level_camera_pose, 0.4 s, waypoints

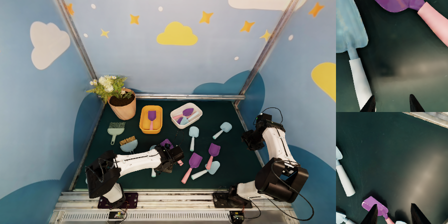R 491 725 382, 7 98 17, 36 14 -92, 44. L -3 814 278, -1 98 21, 98 6 -19, 42. Camera 872, 2 76 65, 100 -3 0
R623681345507598517536514408044 L499703319499598521598506481042

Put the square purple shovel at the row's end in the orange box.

L528703308508598517586502449044
